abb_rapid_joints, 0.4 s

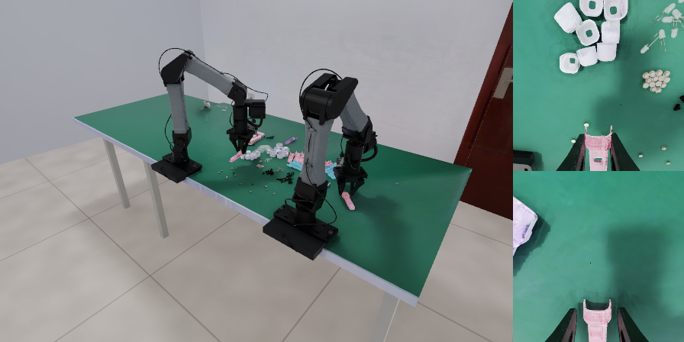R joints -6 92 46 -46 0 -49, 236 -334 19, -2 1 -100, 69 -72 -2, 39. L joints -49 90 58 -59 1 -59, 166 113 72, -1 0 -100, 16 -99 0, 24. Camera -632 -665 618, 65 57 -50, 65 -76 -1
T_ROB_R: MoveAbsJ [-5.9,91.5,46.3,-46.0,-0.1,-49.5], vmax, fine, tool0;
T_ROB_R: g_MoveTo 38.9;
T_ROB_L: MoveAbsJ [-49.3,90.2,58.3,-58.9,0.5,-58.8], vmax, fine, tool0;
T_ROB_L: g_MoveTo 24.2;

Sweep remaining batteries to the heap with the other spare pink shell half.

T_ROB_R: g_MoveTo 37.8;
T_ROB_L: MoveAbsJ [-59.3,100.6,70.5,-59.9,0.5,-66.1], vmax, fine, tool0;
T_ROB_L: g_MoveTo 13.5;
